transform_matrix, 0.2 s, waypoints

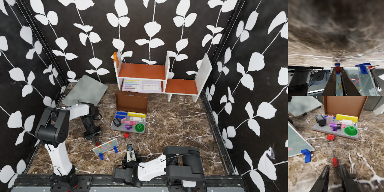R 152 -1 44, 85 15 -50, 18 -98 1, 28. L 209 209 25, -49 -25 -83, 47 -89 -1, 12. Camera -131 -64 882, 65 -1 -76, 0 -100 2
right matrix: 0.489 0.179 0.853 0.152 0.100 -0.984 0.149 -0.001 0.866 0.012 -0.499 0.044; gripper: 0.028
left matrix: 0.734 0.465 -0.495 0.209 0.390 -0.885 -0.255 0.209 -0.557 -0.006 -0.831 0.025; gripper: 0.012

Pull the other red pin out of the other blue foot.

left matrix: 0.739 0.461 -0.491 0.212 0.388 -0.887 -0.250 0.211 -0.551 -0.006 -0.835 0.026; gripper: 0.000
